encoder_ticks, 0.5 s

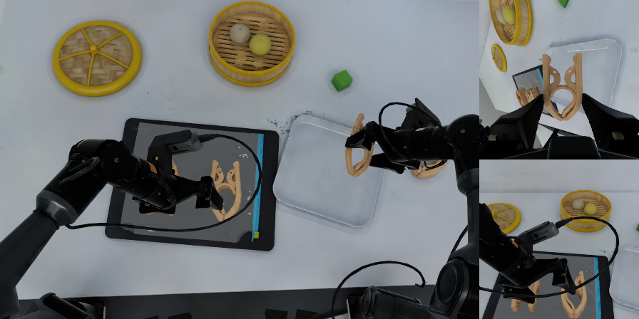R joints -19 82 -60 36 68 -6, 299 -271 137, 21 49 -84, -33 -78 -54, 68. L joints -30 78 -59 -33 66 -11, 191 66 158, -10 -54 -84, 7 83 -55, 99. Camera 3 26 901, 34 -6 -94, -3 -100 5
1831,2980,1365,2455,2825,1977,68,1704,2941,1379,1671,2793,1927,99

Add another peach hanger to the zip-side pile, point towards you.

1905,2894,1443,2611,2827,1925,62,1731,2900,1410,1502,2793,2031,100
